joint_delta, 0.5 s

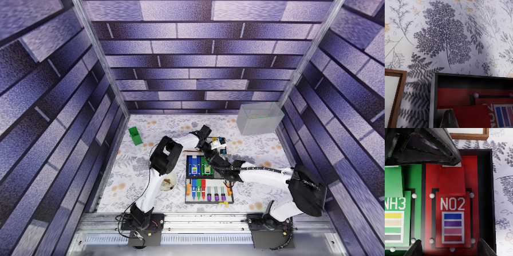R joints 54 87 49 -32 23 50, 240 -96 64, 50 0 -86, -1 -100 -1, 55. L joints -36 133 96 -29 48 37, 339 -97 43, -20 -75 -63, -96 3 28, 0. Camera -143 68 886, 65 0 -76, 0 -100 0

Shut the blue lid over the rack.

R513484503468516516499 L503480528434496508500
